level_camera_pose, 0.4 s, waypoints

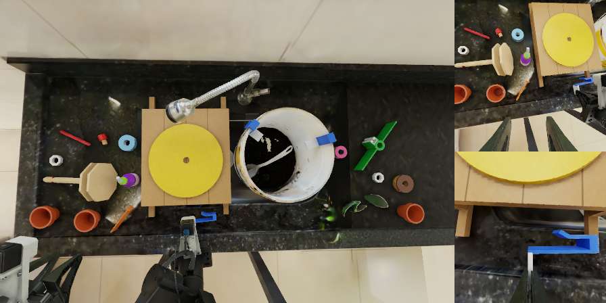R -59 629 -176, -7 85 52, 100 3 9, 5. L -273 435 -166, 17 85 49, 98 -15 -10, 43. Camera 692, 6 99 8, 100 -6 0
R485657206493585552600503509005 L432609209517585549598485490043

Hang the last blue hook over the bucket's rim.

R492645198466571562586497551000 L460603216560574530580448470043
